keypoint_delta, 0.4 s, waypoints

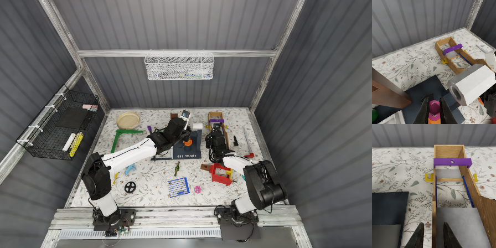R 160 782 525, 1 53 85, 100 0 -1, 24. L 3 659 505, 42 50 76, 87 0 -48, 12. Camera 894, -1 78 63, 100 1 0

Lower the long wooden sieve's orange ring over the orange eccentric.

R500500500504500500495500500 L500500501497498502505498497
